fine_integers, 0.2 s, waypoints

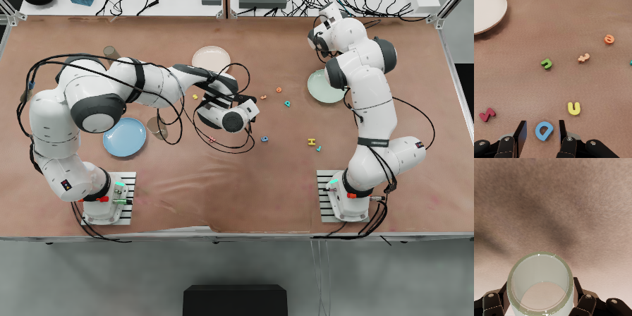R 610 -653 31, -42 -57 -70, 84 -54 -6, 68. L 312 -63 100, 54 -12 -83, -20 -98 1, 41. Camera -276 -23 1193, 33 -2 -94, -2 -100 1
61019,-65250,3085,22959,12982,-9979,6846,31217,-6323,10027,29293,-2973,8832,4149

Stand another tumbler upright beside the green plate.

62065,-65893,2886,22545,12813,-9553,8863,32243,-12174,7322,28247,-2460,11750,4103
